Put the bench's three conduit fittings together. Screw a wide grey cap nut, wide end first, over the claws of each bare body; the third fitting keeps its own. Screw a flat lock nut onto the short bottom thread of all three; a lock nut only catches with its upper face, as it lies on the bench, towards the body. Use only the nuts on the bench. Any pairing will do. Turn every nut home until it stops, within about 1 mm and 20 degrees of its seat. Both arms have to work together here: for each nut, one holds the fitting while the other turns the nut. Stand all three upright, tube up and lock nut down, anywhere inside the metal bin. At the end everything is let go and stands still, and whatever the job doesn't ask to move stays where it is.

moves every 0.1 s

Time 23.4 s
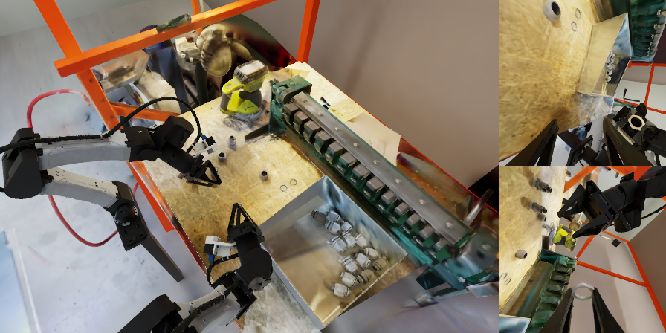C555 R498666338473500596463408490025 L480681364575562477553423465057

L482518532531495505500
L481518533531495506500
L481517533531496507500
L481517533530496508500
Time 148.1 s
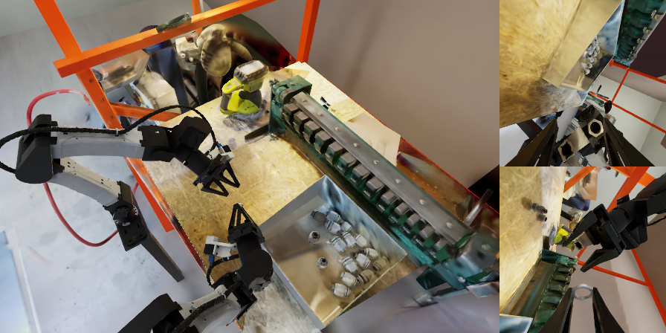C555 R498667338474500596464407490026 L494671352576550458556417501057

L484523534531493503500
L484522534531493504500
L484521535532494504500
L484520536532494506500
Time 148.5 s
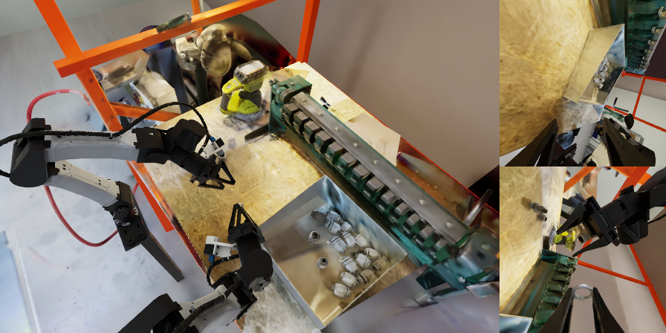C555 R498667338474500596464407490026 L490677360576561477558420482057

L484520537532495507500
L484519537532495508500
L482519537532495509500
L482518537532496510500
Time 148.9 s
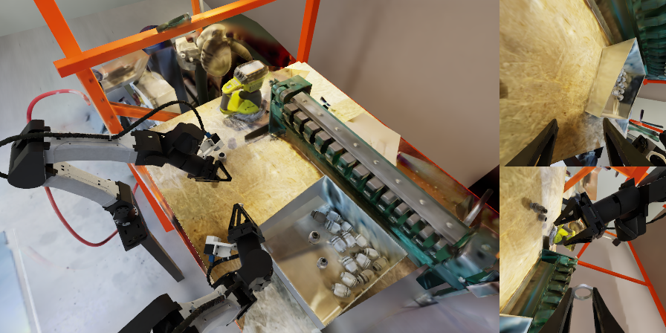C555 R498667338474500596464407490026 L486683369572569497563432463057

L482516537532496511500
L483515536531497512500
L484515536531498512500
L484514536531498513500
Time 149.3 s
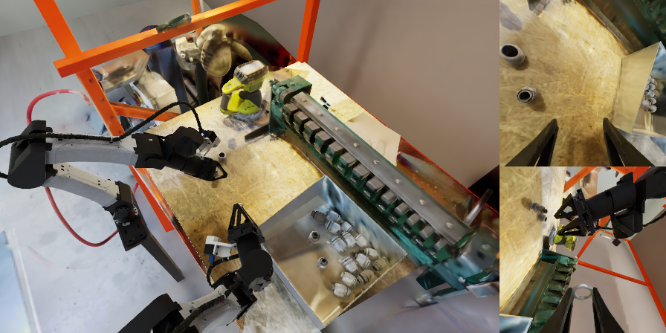C555 R498667338474500596464407490026 L481689379563575521572454448057

L485515536530498514500
L486513535529498515500
L488510532526499514500
L490506527523499512500
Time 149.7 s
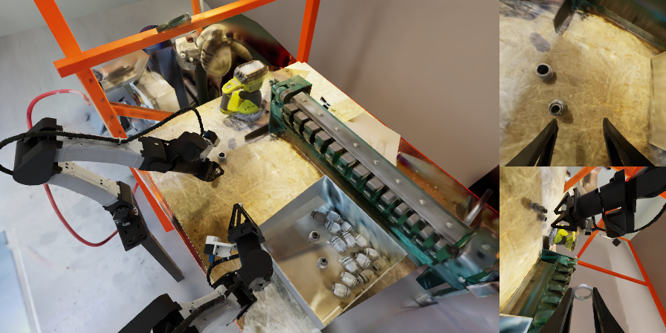C555 R498667338474500596464407490026 L478694386553576538576477440057

L491505522519499509500
L492505518515499507500
L493505516513499506500
L494504514511499506500
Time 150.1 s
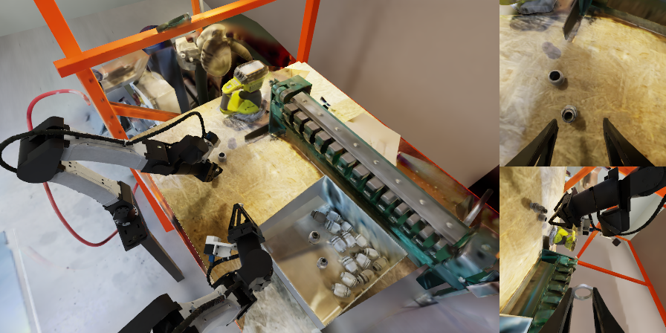C555 R498667338474500596464407490026 L476697390548575546577489437057

L495504513511498505500
L495504513510498505500
L494504512509498505500
L495501510508498504500
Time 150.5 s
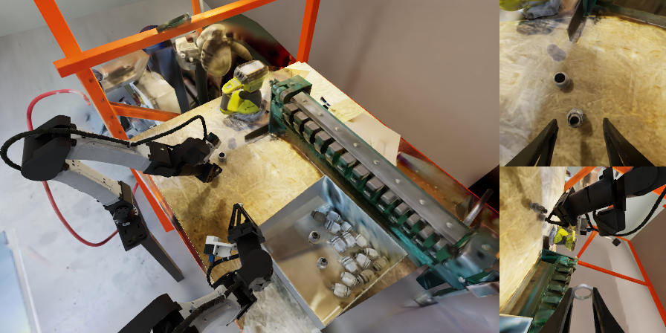C555 R498667338474500596464407490026 L475699392545574550578495437057

L496498508506498502500
L496498506505499502500
L496499505504499502500
L496499505504499502500
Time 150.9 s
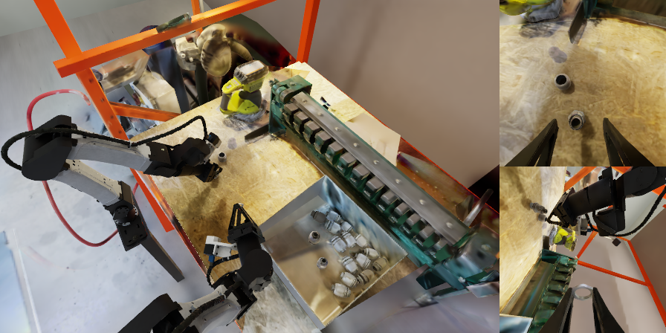C555 R498667338474500596464407490026 L475699393545573552578497437057

L496499505504498502500
L496499504503498501500
L497499503
hold
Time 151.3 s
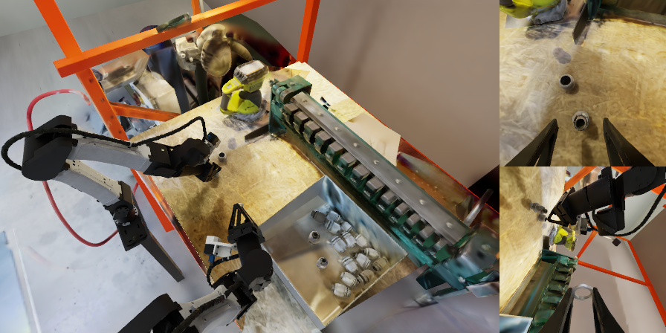C555 R498667338474500596464407490026 L474699394543572554579500438057

hold
hold
hold
hold
L501506499
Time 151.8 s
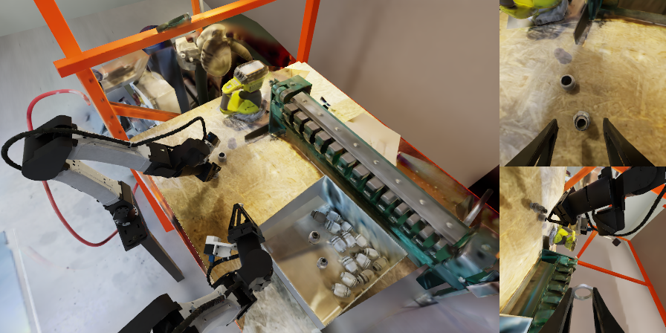C555 R498667338474500596464407490026 L474699394543572555579500438057

L502512499
L502518499
L502520499
L503516500
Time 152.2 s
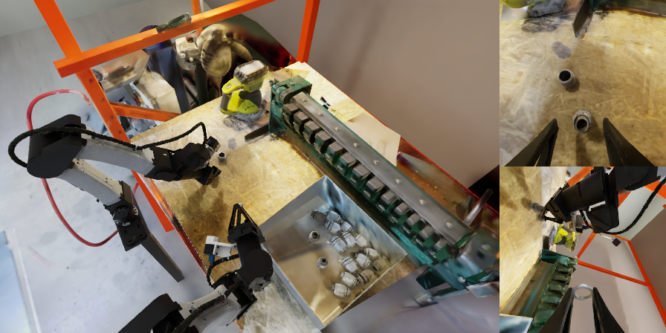C555 R498667338474500596464407490026 L474704394542573555579501438057

L504511500
L504509500
L504509500
L502510500
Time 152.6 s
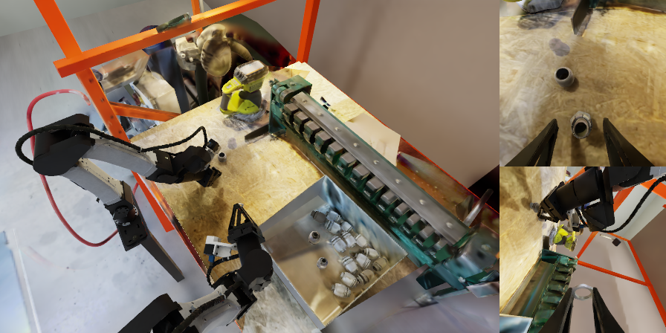C555 R498667338474500596464407490026 L474707394543572555578500438057

L502511500
L502509500
L502506500
L501503500
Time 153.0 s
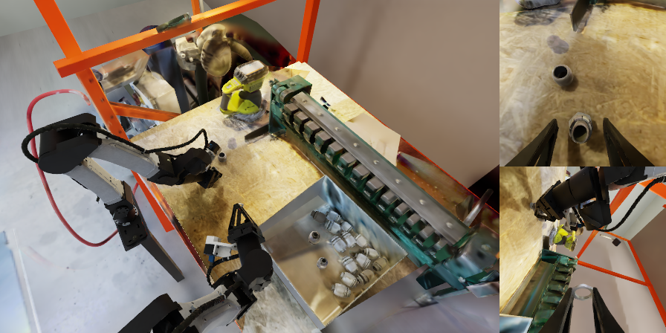C555 R498667338474500596464407490026 L474709394543572555578500438057

L501502499
L500503499
L500504499
L499504499
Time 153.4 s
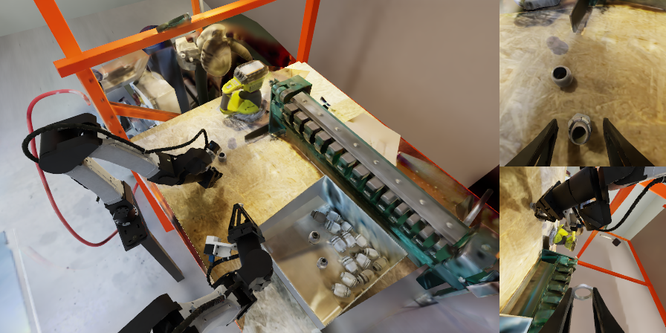C555 R498667338474500596464407490026 L475709394544571555578500438057

L499503499
hold
hold
hold
L500500500500500500460
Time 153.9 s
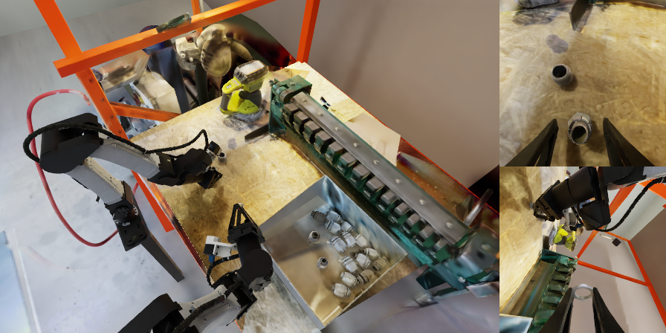C555 R498667338474500596464407490026 L475709394543572555578500438048

L500500500500500500460
L500500500500500500461
L500500500500500500475
L500500500500500500475
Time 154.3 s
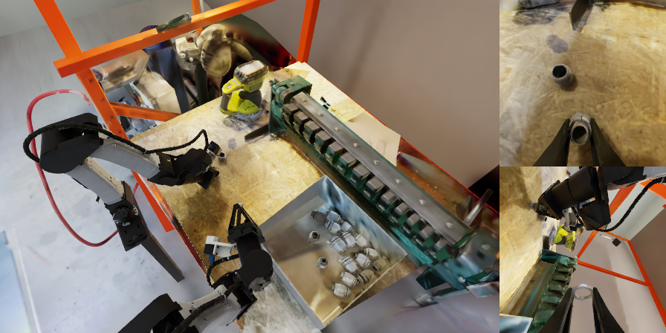C555 R498667338474500596464407490026 L475709394543572555578500438025

L500500500500500500475
L501490498498500499490
L502481496497500497490
L505473491492499493490
L510467486487498488490
L513470481482498485490
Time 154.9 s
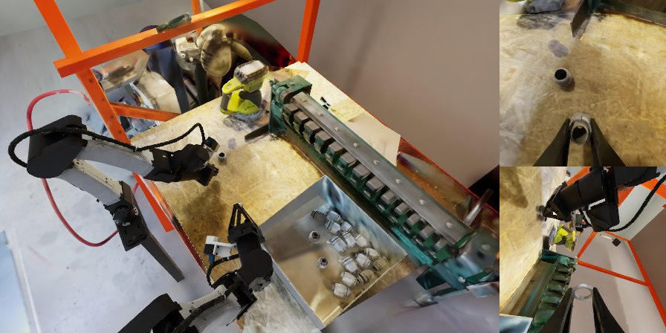C555 R498667338474500596464407490026 L475703392547571552580491440025

L512476477479498485490
L511480474477498485490
L512479474476498485490
L514476473475498484490
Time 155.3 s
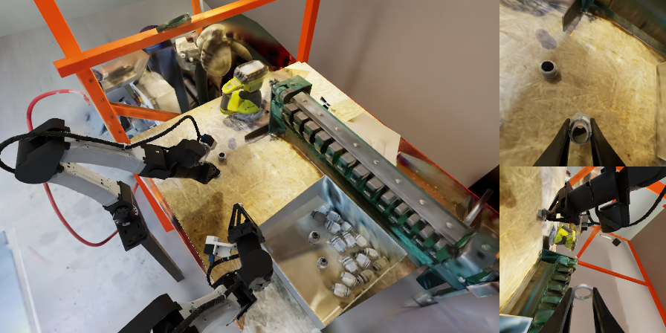C555 R498667338474500596464407490026 L477698386555573540579469447025

L515473473474498483490
L515473473474498484490
L515472473473498485490
L515472473473498486490
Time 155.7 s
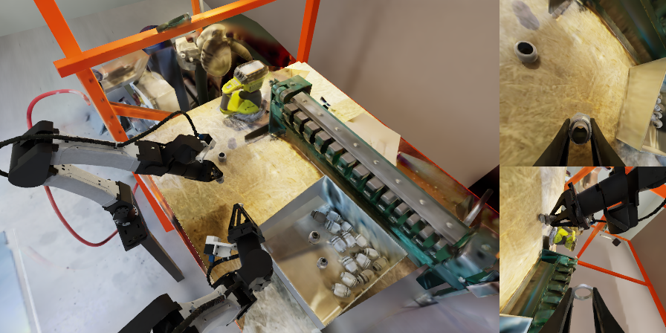C555 R498667338474500596464407490026 L481693380564572525575447460025

L514470473473498486490
L513470473472499487490
L513469473472499487490
L514468473472500488490
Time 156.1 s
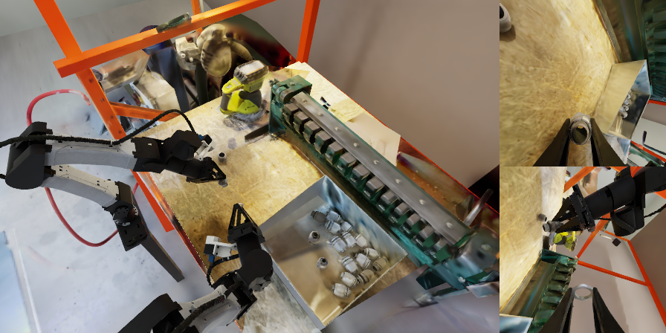C555 R498667338474500596464407490026 L484688373571569510569432478025

L513467472471500489490
L513465472471501490490
L513465472471501490490
L512465471471502491490
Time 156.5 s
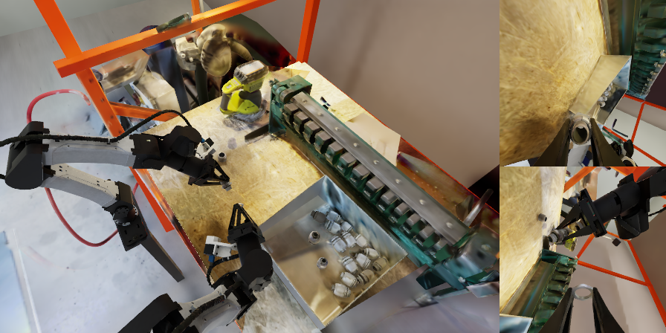C555 R498667338474500596464407490026 L487682366577564494564423499025

L512465471470502492490
L512463471470503493490
L512463471470503494490
L512465471471504495490
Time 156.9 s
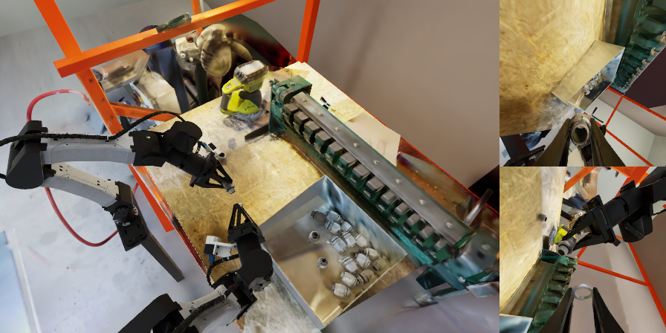C555 R498667338474500596464407490026 L490677361580558481560422518025

L512467469472505496490
L511470473478505496490
L509473478485504495490
L507476483490504495490
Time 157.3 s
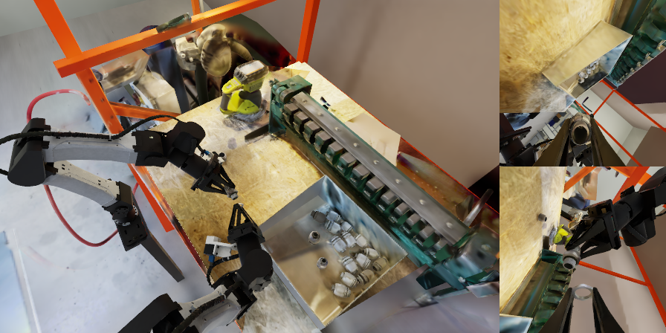C555 R498667338474500596464407490025 L493673353579552468561428534025

L507478486493503495490
L507479487494503495490
L507479487495503495490
L507480490496503495490
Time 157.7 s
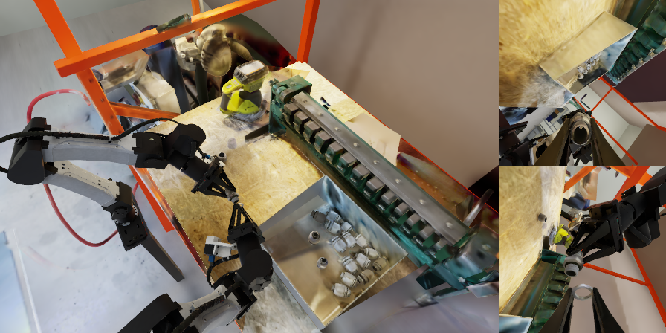C555 R498667338474500596464407490025 L493672350579550465561430537025

L506482494497503495490
L505482497498502495490
L505482497499502495490
L504482497499502495490
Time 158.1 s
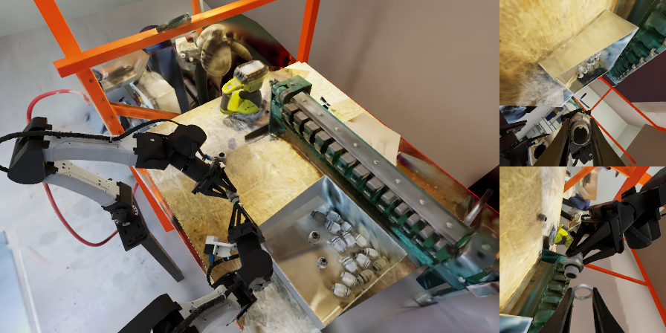C555 R498667338474500596464407490025 L494672349579550464561431538025

L504482497499503494490
L503484497499503495490
L501490497499502496490
L500494498
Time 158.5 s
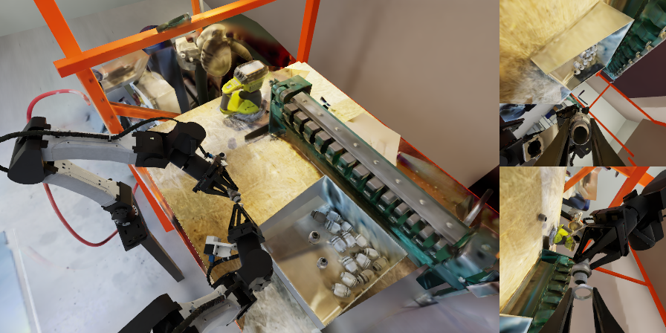C555 R498667338474500596464407490025 L495668349580547462559429538025

L500497499
L499498500
hold
hold
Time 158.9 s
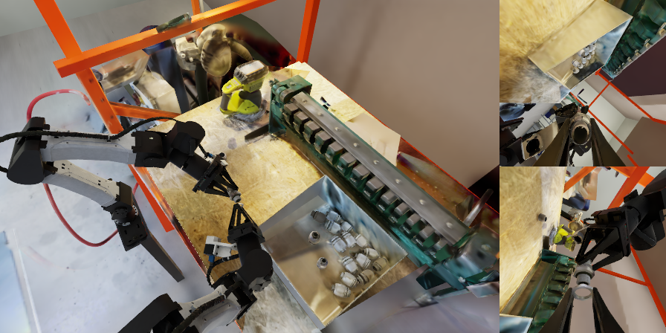C555 R498667338474500596464407490025 L495667348581545462558428537025

hold
L500502500
L500502501
L500502501
L500502500
L500502500
L500502500
L500502501
L500502500
L500502500
L500502500
L500502501
L500502501
L501502498
L503501495501501501490
L503501495
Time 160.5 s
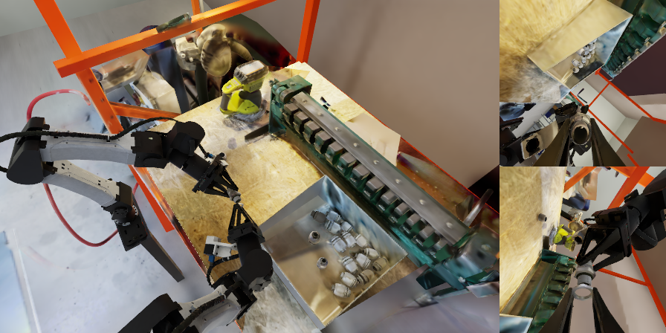C555 R498667338474500596464407490025 L495667348580545461559428537025

L503501497
L503499500
L503499501
L503499501
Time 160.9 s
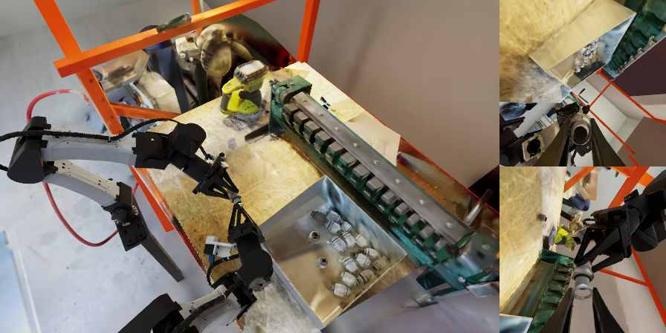C555 R498667338474500596464407490025 L495668347580546461559428537025

L502498501
L502497501
L502496501
L501497500
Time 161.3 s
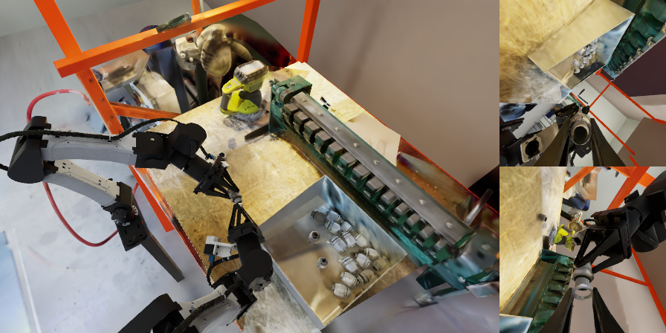C555 R498667338474500596464407490025 L496667347580546462559428537025

hold
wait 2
L501501498
L502500496
L502500494
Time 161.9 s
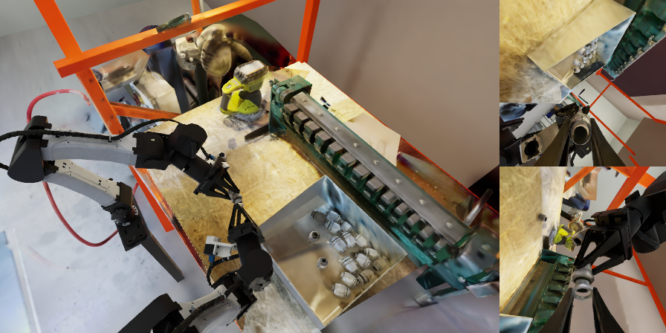C555 R498667338474500596464407490025 L496667346580546461559428536025

L502499494
L503498496
L503498497
R500500500496500513490 L500499495
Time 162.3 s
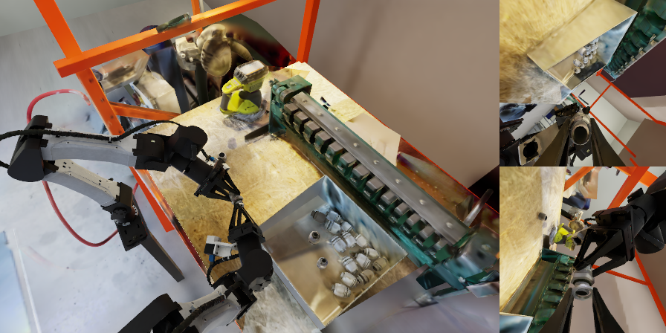C555 R499667338475500597465407491025 L496668345580547463559428537025

R499500500493499526490 L497500494
R498500500490499536490 L494501494
R498499500489499542490 L491501493
R498499500488499546490 L489503493
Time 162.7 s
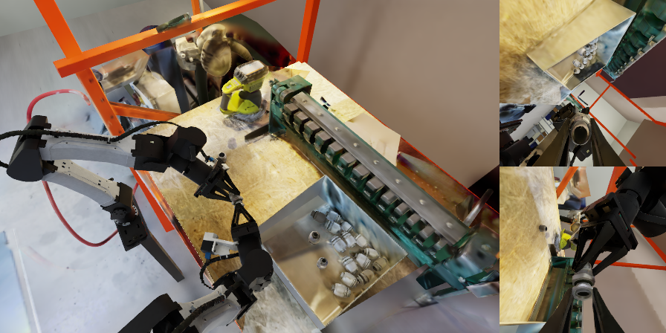C555 R498667338474500597495400499025 L496667345581547464559428537025

R499499500487499548490 L487505492
R500500500488500544490 L490504492500506500490
R501500500489501539490 L492504493501511501490
R502500501491501533490 L495504492503515502490
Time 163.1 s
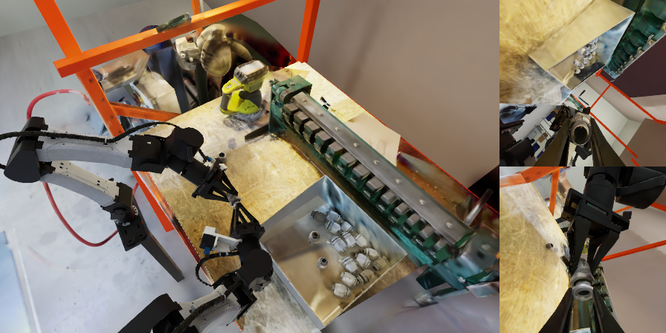C555 R497667337473500596533406510025 L495667345580547463559427535025

R502500501492501528490 L496503491503519503490
R502500501493501524490 L497502491504519503490
R502500500494501521490 L498501492503519503490
R501500500495500517490 L497500491502516502490
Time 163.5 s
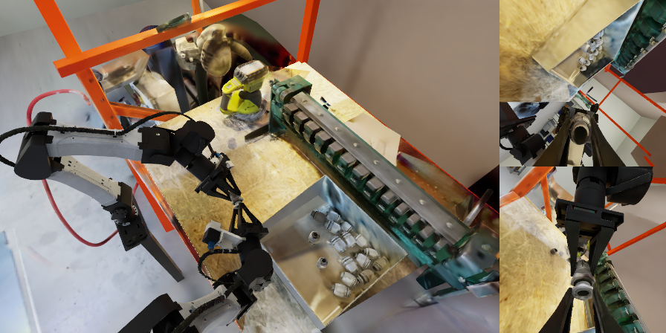C555 R498667337475501597553416514025 L497667345573552456565428524025

R500500500497500512490 L495501491501513501490
R498500500498499508490 L493501491500509500490
R498500500499499505490 L493501492499507500490
R498500500499499503490 L494501493498506500490
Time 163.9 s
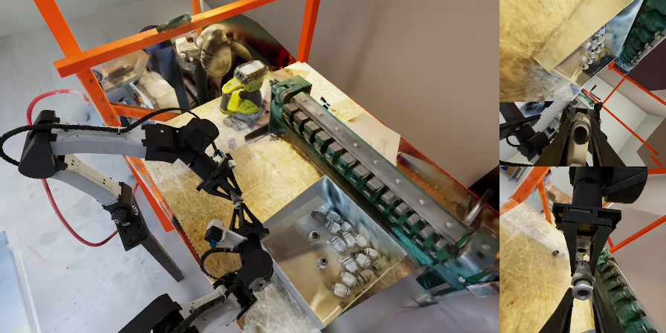C555 R498667337475501597559421516025 L497667345571553454566428519025

L494501493498506500490
L494501494498505501490
L496501495499503501490
R503500500 L497501497
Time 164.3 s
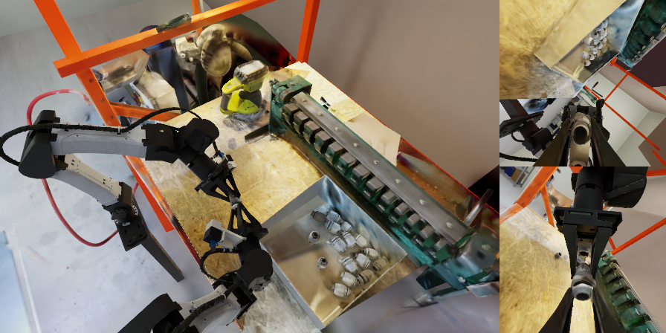C555 R497667337472501596560422518025 L496667344570552451567427517025

R503500501 L498501498
R503500501 L498501498
R503500501 L498501498
R503500501 L498501498
R503500501 L498501499
R503499501 L499501499
R503499501 L499501498
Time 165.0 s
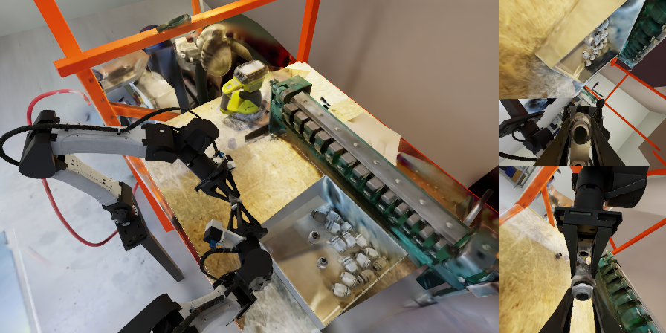C555 R496667337472501596560422518025 L496667344569552450567428517025

R504499500 L499500499
R504499501
R503499501
R503499501
R503499501497502513490 L502499499499500500490
R503499501493502526490 L505498499498499500490
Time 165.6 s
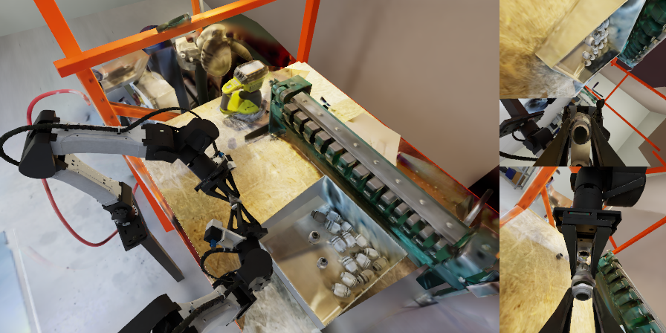C555 R496667337472501596564426519025 L496667344569553450567428517025

R503499501490501537490 L508497499
R503499500491501535490 L508497499
R501499500488500547490 L507497498
R498499500485499559490 L505497497
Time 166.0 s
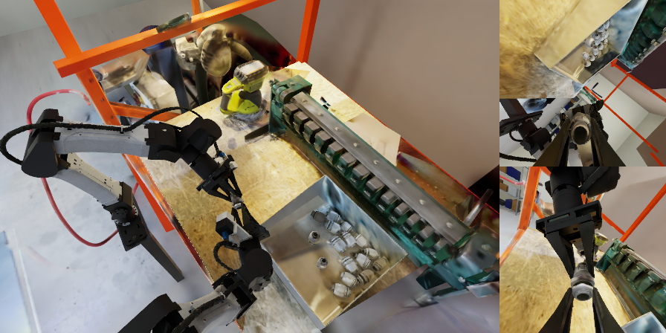C555 R497667337475501597587457523025 L497667344569553450568429519025

R497499500482498570490 L504497497
R497499500480498577490 L505497496
R498499500479498580490 L505497496
R498499500479498581490 L505497496
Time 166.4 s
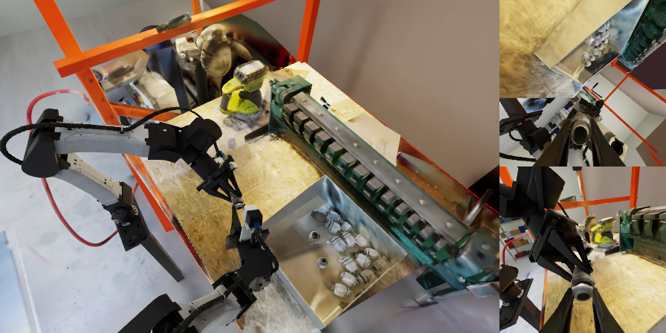C555 R497667337475502597593529524025 L497668344569553450568430519025

R498499499479498582490 L505496496
R498499500479499583490 L505496497500499497490
R498499500478499583490 L505496499501499497490
R497499500479498582490 L504497499501499497490
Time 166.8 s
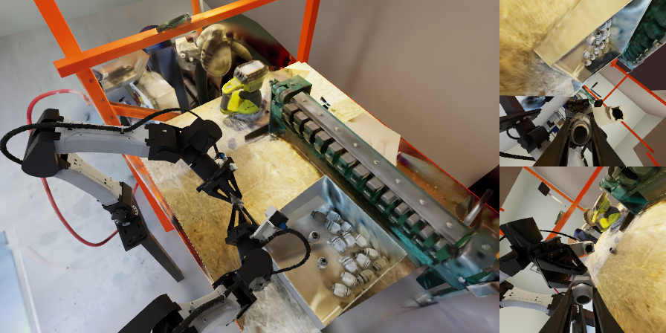C555 R497666337474502596554583513025 L497667343568553449569431521025

R500500500500500500490 L500500500500500500490
R500500500500500500490
R500500500502500493490
hold
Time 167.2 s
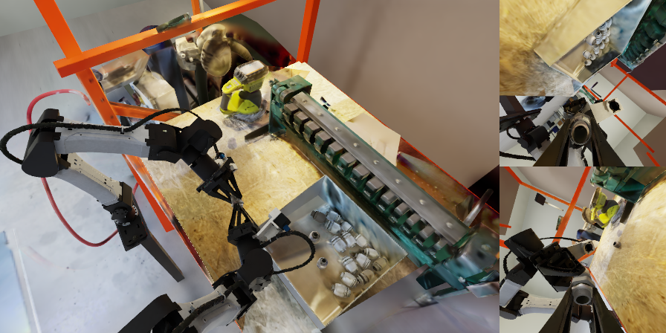C555 R497665337474502596537593508025 L497667343568553449569431521025

hold
R500500500499500506490
R500500500497500513490
R500500500495500518490
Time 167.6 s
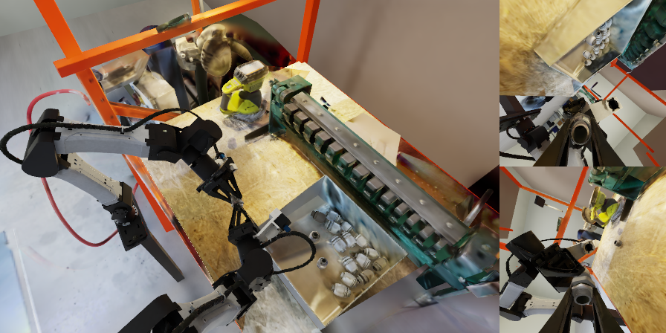C555 R497665337474502596533594507025 L497667343568553449569431521025

R500500500495500521490
R500500500494500523490
R500500500493500526490
R500500500493500527490
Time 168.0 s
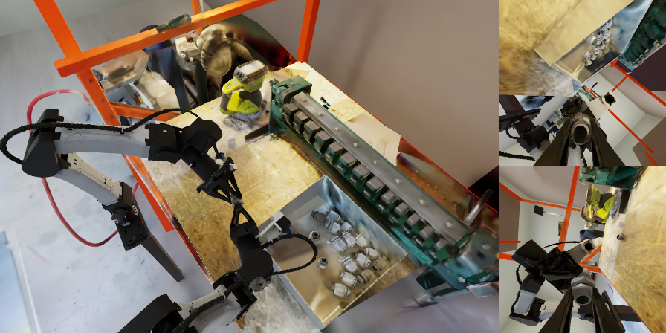C555 R497665337473502596514599502025 L497668343568553449569431522025

R500500500493500528490
R500500500493500528490
R500500500493500528490
R500500500495500521490
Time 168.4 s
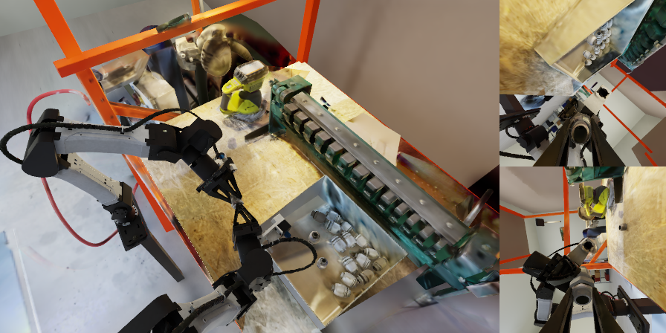C555 R497665337473502596490599496025 L497667343568553449570432522025

R500500500497500514490
R500499500498500508490
R500500500499500505490
R500500500499500503518
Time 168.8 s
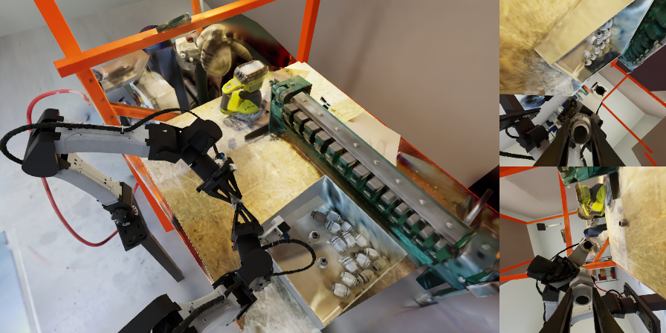C555 R497665337473502596482598494026 L497667343568553449570432522025

R500499500500500502518
R500499500500500501516
R495498499501497499500 L501501504
R492499498501495498500 L502502509502496500490
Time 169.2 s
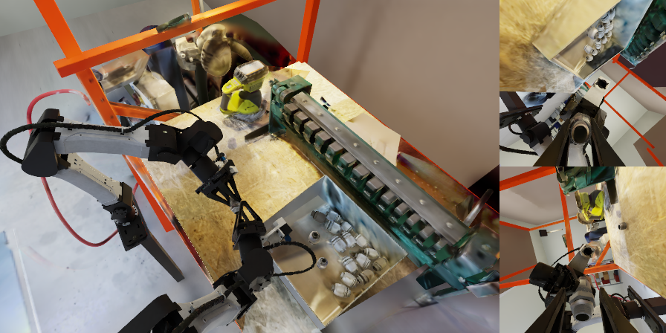C555 R499665338478502597478597493042 L497667340566551446570431520025

R492499498501495498500 L502502509502496500490
R493499498506496479500 L502502507502497500490
R494499498511496459500 L502502507502497500490
R495499499514497444500 L502502506501497500490
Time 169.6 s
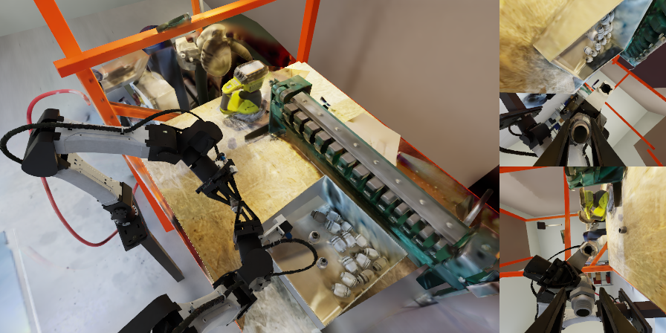C555 R498665338476501597492600496042 L497667341567552447570431520025

R496500499516498436500 L501501505
R497501499517498432500 L501501503
R497501499517498430500
R497501499518498429500
